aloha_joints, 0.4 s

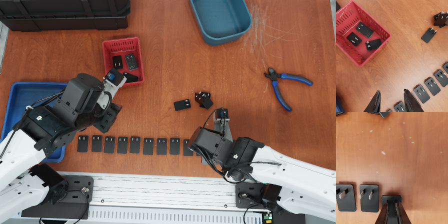R joints 63 72 32 -41 14 60, 131 -141 32, 29 3 -96, 3 -100 -3, 14. L joints -35 58 40 -37 0 0, 219 144 131, 46 -33 -82, -58 -82 0, 30. Camera 8 4 855, 26 -1 -96, 4 -100 2
[-0.617, 1.012, 0.690, -0.638, -0.005, -0.001, 0.32, 1.092, 1.248, 0.557, -0.707, 0.253, 1.039, 0.15]

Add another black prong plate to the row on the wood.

[-0.617, 1.012, 0.690, -0.638, -0.005, -0.001, 0.33, 1.095, 1.270, 0.555, -0.688, 0.327, 1.066, 0.07]
